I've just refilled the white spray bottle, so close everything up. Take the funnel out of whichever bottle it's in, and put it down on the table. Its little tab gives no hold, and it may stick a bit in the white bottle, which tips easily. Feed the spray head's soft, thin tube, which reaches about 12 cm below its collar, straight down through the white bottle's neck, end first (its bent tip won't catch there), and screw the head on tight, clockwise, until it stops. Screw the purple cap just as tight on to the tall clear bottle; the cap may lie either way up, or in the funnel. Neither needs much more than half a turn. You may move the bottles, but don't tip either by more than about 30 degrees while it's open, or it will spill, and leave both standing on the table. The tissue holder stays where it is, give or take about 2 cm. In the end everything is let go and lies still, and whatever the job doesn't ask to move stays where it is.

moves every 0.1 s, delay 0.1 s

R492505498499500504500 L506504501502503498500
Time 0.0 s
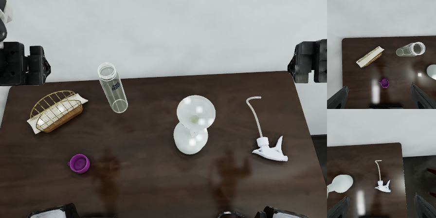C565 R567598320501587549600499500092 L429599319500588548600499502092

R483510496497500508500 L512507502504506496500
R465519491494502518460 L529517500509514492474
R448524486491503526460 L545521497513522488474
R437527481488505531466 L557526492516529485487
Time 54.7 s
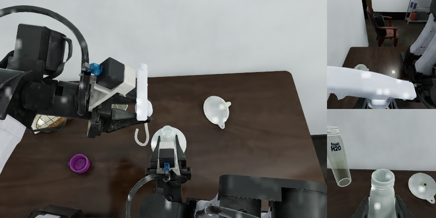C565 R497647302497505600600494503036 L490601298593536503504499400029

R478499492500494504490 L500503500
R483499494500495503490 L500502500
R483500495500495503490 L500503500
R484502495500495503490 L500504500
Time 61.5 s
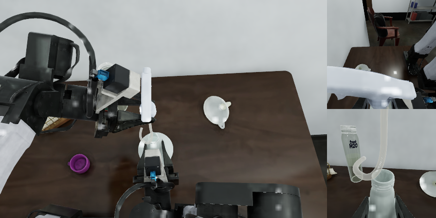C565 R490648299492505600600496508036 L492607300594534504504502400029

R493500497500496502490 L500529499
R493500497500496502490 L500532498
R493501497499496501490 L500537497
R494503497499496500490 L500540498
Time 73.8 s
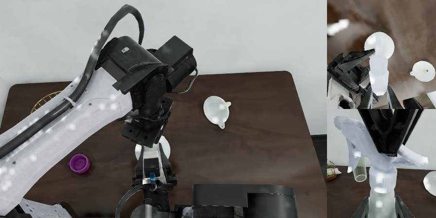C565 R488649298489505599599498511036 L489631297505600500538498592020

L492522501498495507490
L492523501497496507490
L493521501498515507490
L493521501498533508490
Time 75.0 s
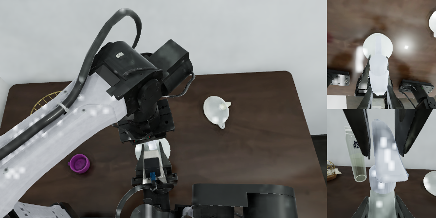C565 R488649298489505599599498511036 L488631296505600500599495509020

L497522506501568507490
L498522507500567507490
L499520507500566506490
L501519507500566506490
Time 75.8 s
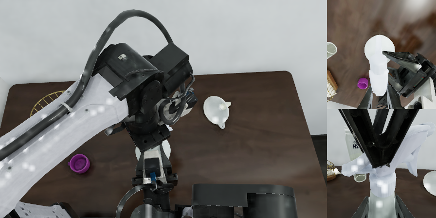C565 R488649298489505599599498511036 L486633297501600502546501411020

L503516504498567503490
L503516503498568503490
L500500500500500500490
L500500500500500500490
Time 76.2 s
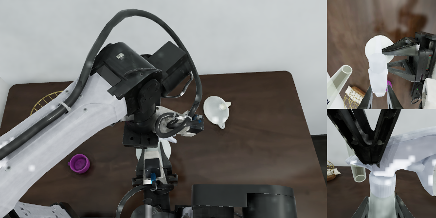C565 R489649298490504599599498510036 L487633298502600503493503400020

L500501500500496500490
L501501501
hold
L501505501500498500490
L501509501500496500490
L501513501500494500490
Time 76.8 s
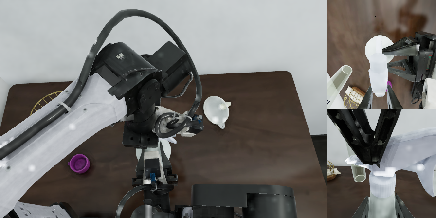C565 R489649298490504599599498510036 L486633298502600503497503400020

L501516501499492501490
L501517501498492501490
L501517501498492502490
L501517500497491502490
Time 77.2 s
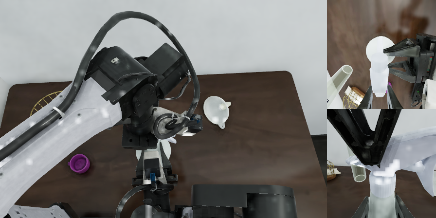C565 R489649298490504599599498511036 L486633298505600505500505400020

L501515500497500503490
L501513500497509504490
L501509500497517504490
L501506501498524504490
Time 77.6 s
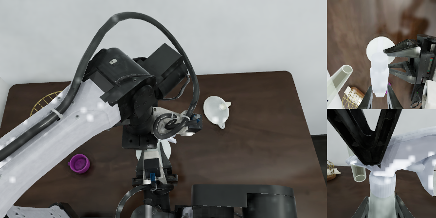C565 R489649298490504599599498511036 L486633298505600506499506400020

L501506501498530504490
L501506500499534504490
L501506500499535504490
L501506500500536504490
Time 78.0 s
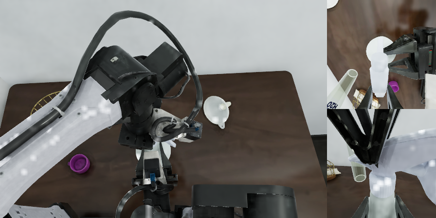C565 R489648298489504599599497511036 L486633298505600505478506403020

L500500500500500500490
L500500500500500500490
hold
hold
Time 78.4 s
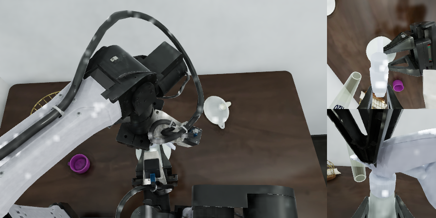C565 R489648298490504599599498510036 L487633298505600504473506404020

L500500500500503500490
L500500500500505500490
L500500500500511500490
L500500500500517500490
L500500499500518500490
L500500499500519501490
L500500500501518501518
L500500500501517501518
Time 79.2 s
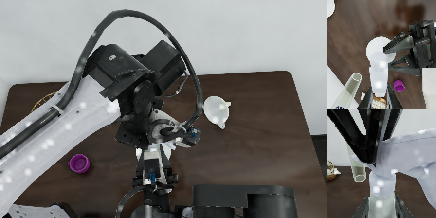C565 R488648298489504599599497511036 L487633298507600504467505406025

L500500499501513501511
L500500499500507501500
L500500499500504501500
hold
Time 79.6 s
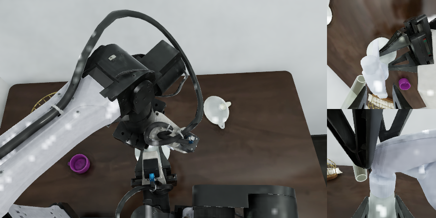C565 R488648298488505599599497512036 L487633298507600503458506409036

R502500500500501500531
R502500500500501500531 L500498499
R502499499500501502518 L499488499503502500500
R504497499500503503500 L499477500505501498500
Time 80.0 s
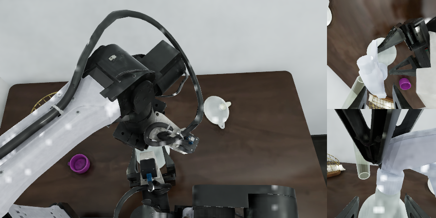C565 R486650297483507598598495517065 L486633298506600503457505410036

R502497493498502503500 L493463498507497493500
R498494487496501505500 L488451498510492487500
R495485479495500512500 L478447492509485480500
R494478476494501518500 L472449488507478474500
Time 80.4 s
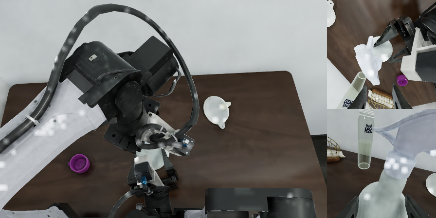C565 R486654293480516597595479524065 L482622295514599509462513408036

R500472476493502520500 L471455481505476471529
R503467478493502522500 L473462473504476470529
R502464481492502520500 L479471468502477470514
R501464484491501513500 L485474468502477469500
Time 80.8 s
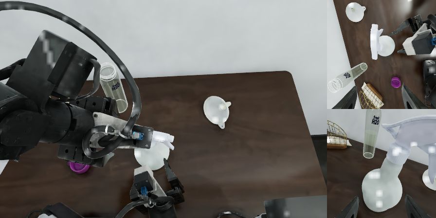C565 R490651285477529593592477531065 L471609288538589526494530405065

R497467486488499506500 L495476477502477469500
R494469486486497500500 L502476486502478468500
R486470488485496497505 L507474500501478468500
R480471490485496497505 L509473510499478468500
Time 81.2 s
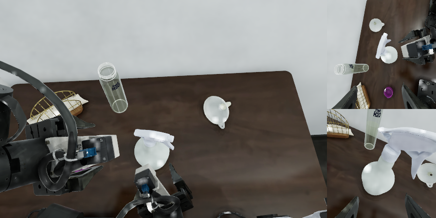C565 R492645280478548585588472539067 L468600283555570546527537411065

R467470497487498501500 L510470521496478466500
R459470504489500503500 L509469526494479465500
R447472515492503506500 L507467528492481463500
R440476523494505508500 L505466526491483462500
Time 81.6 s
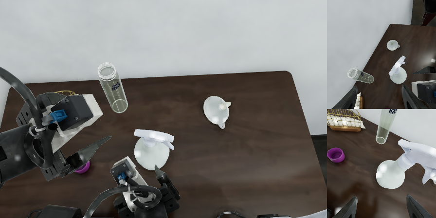C565 R480638278477564573587480545069 L470589294563547562556527422065

R436477531496506510500 L502463524490485460500
R435478536498506512500 L499463521489488459500
R440483539498505511500 L497467515488492463500
R445489539498503509500 L497472509487495466500
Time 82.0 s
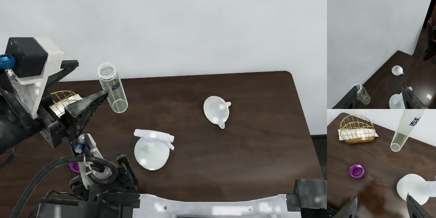C565 R459635286474570567591494542069 L469576304567522571573503431065

R453502535497498505500 L499482503489498476500
R459512530497493501500 L500492500490500484500
R469527519495486495500 L500497499493500491500
R475537511494481492500 L499498500496499495500
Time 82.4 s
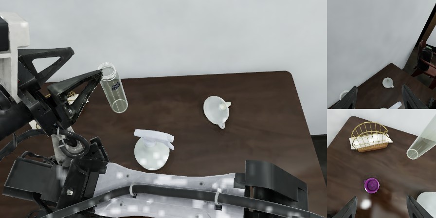C565 R445641293469576557588501547069 L469572304570514570572484432065

R482546501493475490500 L499499501498499497500
R488552494492471489500 L498499502
R497551492494473489500 L498499502
R501547492495477490500 L498498501
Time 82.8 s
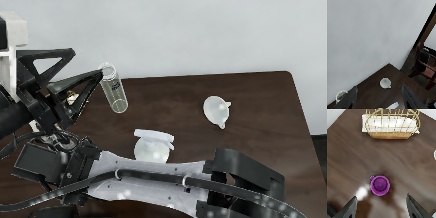C565 R440655290462585537572502569069 L469572304570514570571482432065

R502529498499485493500 L498499502
R501516504502492496500 L498499502
R501508509504498498500 L498499502
R502506512505501498500 L498498502
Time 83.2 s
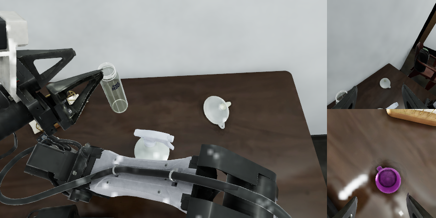C565 R440661286461588526561504579069 L469572304570514570571481432065

R504507513505502498500 L498498502
R504506514506503498500 L498499502
R504506514506503498500 L498499501
R504506514506504498500 L498499501
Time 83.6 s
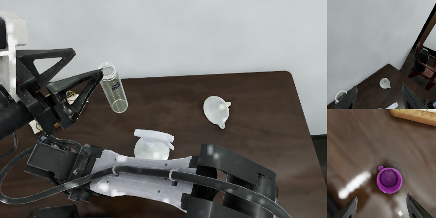C565 R440661286461588525560504580069 L469572304570514570571481432065

R504506514506504498500 L498499501
R504506514506504498500 L498499502
R504506514506504498500 L498499502
R504506514506504498500 L498499501
R504505513505503498500 L498499501
R504504511505503498500 L498499501
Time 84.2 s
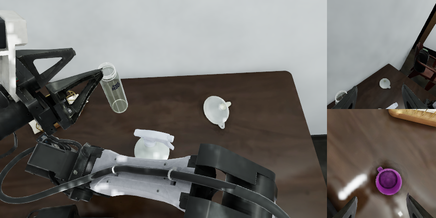C565 R440663288461588527561503579069 L469572304570514570571481432065

R502501508504502499500 L498499501
R501500505503501499500 L498499501
R501500505503501499500 L498499501
R501500504503501499500
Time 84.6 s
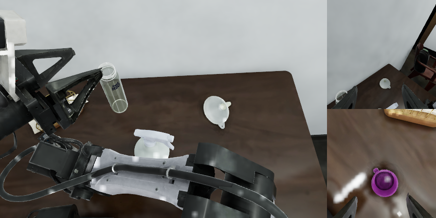C565 R440663288462588528561501579069 L469572304570514570572481433065

R501500504503501499500
R501500504
R501500504
R501500504
R501500503
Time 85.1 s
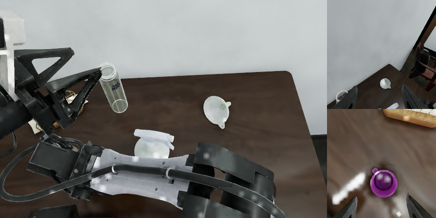C565 R441663289462588529562500579069 L468572305569514571572481433065

R500500502
hold
hold
hold
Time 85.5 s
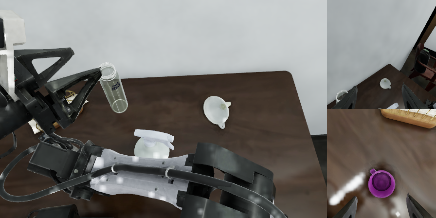C565 R441663290463588531562499578069 L468572305569514571572481433065

hold
R498506501
R496512503
R496518503
R498520504
R498517504
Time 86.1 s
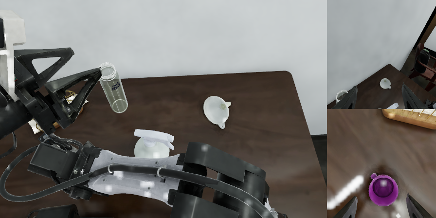C565 R439668290462587531562499579069 L468572305569514571572481433065

R499513504
R499510504
R499508503
R498508504
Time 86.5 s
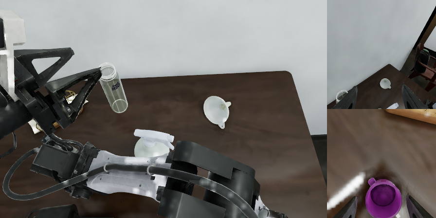C565 R438672291463587531562499579069 L468572305569514571572481433065

R499506503
R498504503
R497503503
R497502502
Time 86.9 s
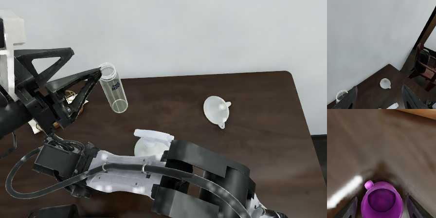C565 R438674292463588531562498578069 L468572305569514571572481433065

R498500502
R498498502
R497498502
R498498501
R498498501
R498498502
R498498502
R498498502
R498498501
R497498501
R498498501
R497498501
R497498501
R497498501
R497498501
R497498501
R497498501
R497498501
R497498501
R497498500
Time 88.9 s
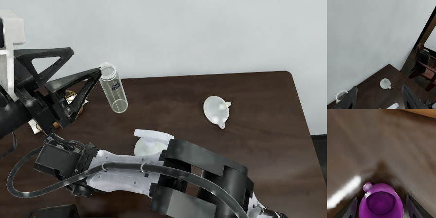C565 R438675293463588531562498578069 L468572305569513571572481433065

R498498499
R498498499
R499498499
R499498499
R499498499499500501493
R498498499499500501493
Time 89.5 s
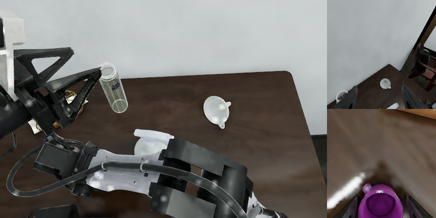C565 R438675293463588531562498578067 L468572305569513571572481433065

R499498499500500501486
R498498499500500501486
R499498499500500501486
R499498499500500501486
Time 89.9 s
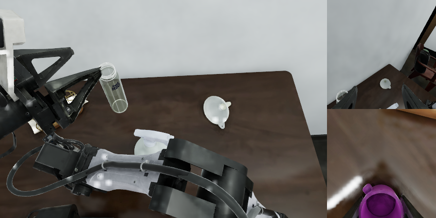C565 R437675293463588531562499578049 L468572304569513571572481433065

R499498499500500500486
R499498499500500500486
R499498499500500501493
R499498499500500500493
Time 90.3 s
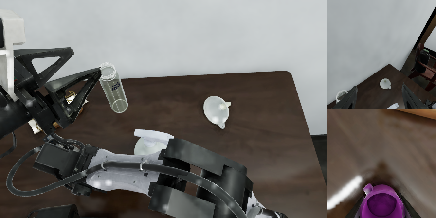C565 R437675293463588531562499578048 L468572304569513571572481433065

R500498499500500500493
R500498499
R500497499
R500498499
R500497499
R500495499
R500488499
R500480499
R498468501499500503490
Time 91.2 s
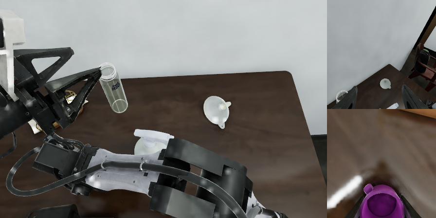C565 R438675292465589530562498578048 L468572305569513571572481433065

R496458503498501506490
R495448508492503512490
R494440512487505517490
R494434516480507524490
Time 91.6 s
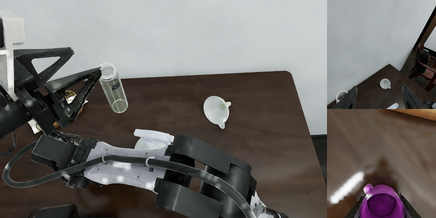C565 R439668296464590525564505577048 L468572305569513571572481433065

R496434515475507527490
R500431512471506529490
R502427508470505531490
R508422505470505531490
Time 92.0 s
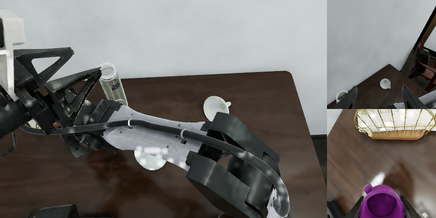C565 R441654306445583508567538563048 L468572305569513571572481433065

R512418504470505531490
R520419502470506529490
R525422501469508526490
R532426497468510523490
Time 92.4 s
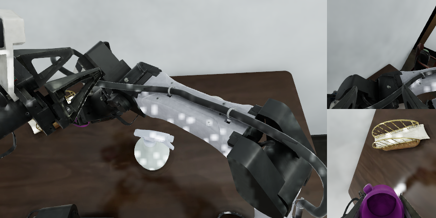C565 R447635314425566494559571539048 L468572305569513571572481433065

R537431495466511520490
R542436491464512518490
R546442489463512517490
R548446485461511516490
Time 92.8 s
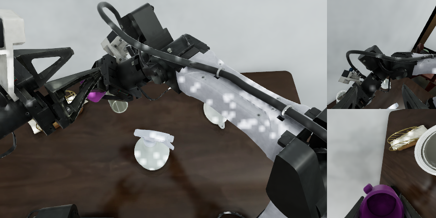C565 R460616319413548491548588505048 L468572305569513571572481433065

R549446482460509516490
R542452479465506515490 L501504503499501498500
R536458477469504513490 L501508505498501496500
R522472477478500509490 L503522510494504491500
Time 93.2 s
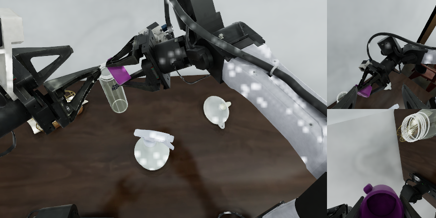C565 R475602320406532490534589470048 L468570305569510571572483433065

R512483479485498506490 L505538513489506486500
R505491481491497504490 L507548510486509483500
R504494484494498502490 L508551504484510482500
R504495485496498502490 L508552498482511483500
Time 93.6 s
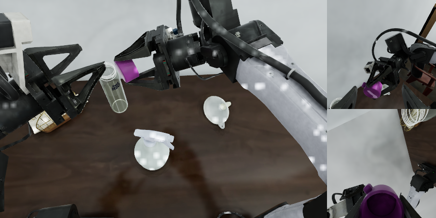C565 R477599319405528487531587461048 L469580311574503567565471430065

R503494486497498502490 L508551495481512484500
R504495486498498502490 L508541492484510487500
R504494487 L507534491486509490500
R503495487 L505523491490506494500
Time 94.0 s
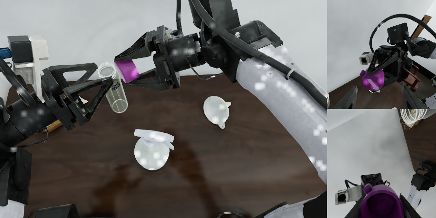C565 R477599318405527487530586460048 L470592311580501560554455429065

R503494487 L504515493493504496500
R503495487 L503511495495503498500
R503495487 L502511496496502499500
R503495487 L502511497497502499500
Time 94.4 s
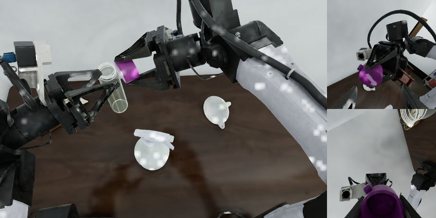C565 R477599318405527487530586460048 L471593310581500558551452429065

R503495487 L501511497497502499500
R503494487 L501512497497501499500
R503494489 L501512497496501499500
R501495493 L502512497497501499500
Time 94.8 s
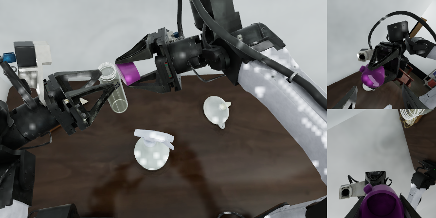C565 R477598317405526486530587460048 L471593310581500558551451429065

R501499494 L502511498497501500500
R501500495 L501511498497501500500
R501500496 L501511498497501500500
R501499496 L501510498
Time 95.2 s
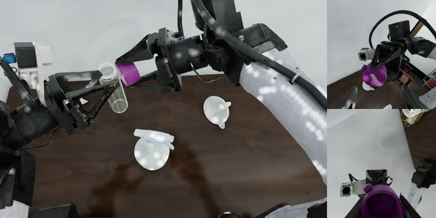C565 R477598316405526486530586459048 L471593310581500558551451429065

R501499496 L501510498
R501499496 L502510498
R501499496 L501510498
R501499496 L501510498
R500499497 L502510498
L501510498
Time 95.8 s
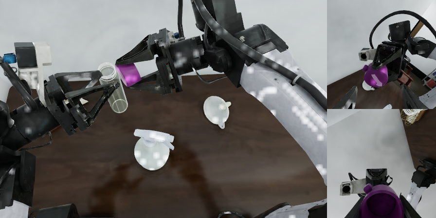C565 R478598316404526485529587460048 L471593310581500558551451429065

L501510498
L501510498
L502510498
L502510498
L501509498
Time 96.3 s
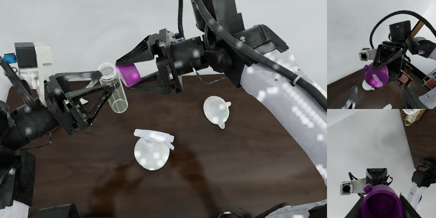C565 R478598316405526485530586459048 L471593310581500558551450430065

L501509498
L503511499498501500505
L504512500498501500505
L507516504497502500500
L509517507497501500500
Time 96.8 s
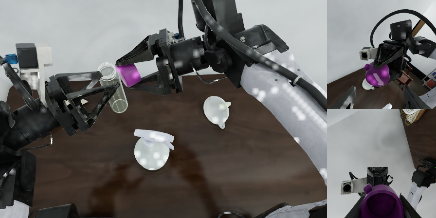C565 R478598315404526485530586459048 L471594310582501558550450429069

L511518509497501500500
L511521511496499500500
L512518512496499500500
L511515511497498500500
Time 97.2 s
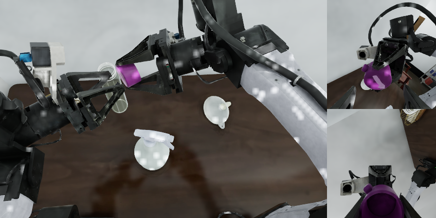C565 R478598315404526485530586459048 L476597313583501555548449428069

L509512509497498500500
L506512507497498500500
L506509506
L507509505
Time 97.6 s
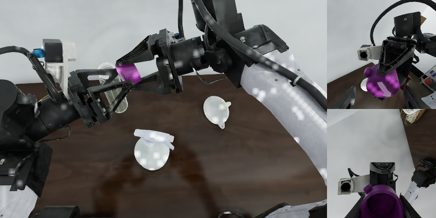C565 R478598315404526485530586459048 L478599315583502556548449429069

L508509506
L507508505
L505507504
L504506503
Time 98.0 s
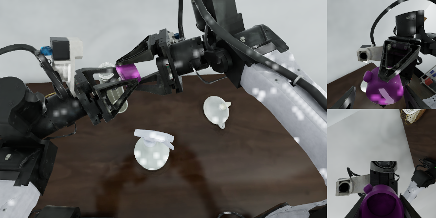C565 R478598315404526485530586459048 L480600317583502556549448430069

L503506502
L502505501
L501505500
L502505500
